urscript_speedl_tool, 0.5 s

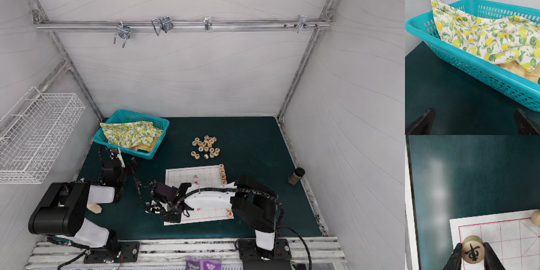R -142 826 254, -35 94 3, 1 -3 100, 25. L -391 793 496, -23 42 88, 97 -1 26, 93. Camera 872, 0 77 64, 100 0 0

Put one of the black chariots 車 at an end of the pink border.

speedl(in_tool([-0.010, -0.015, 0.020, 0.01, -0.01, 0.03]), a=5) # right
rq_move(200) # right
speedl(in_tool([0.000, 0.000, 0.000, 0.00, 0.00, 0.00]), a=5) # left
rq_move(0) # left
